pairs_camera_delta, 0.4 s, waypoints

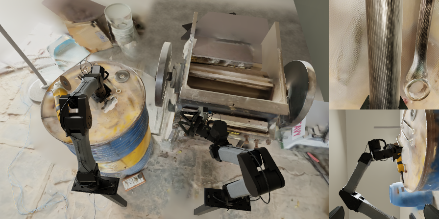R 79 43 912, -84 -46 28, -1 52 85, 92. L -353 -63 1126, -12 30 95, 69 -66 30, 27. Camera 988, 2 -52 -85

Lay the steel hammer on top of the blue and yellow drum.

R: rotation rx=+0.1 ry=+0.0 rz=+0.0 grip=+1 | L: position x=-9 y=+44 z=+16 rotation rx=-8.1 ry=-2.3 rz=+0.9 grip=-27
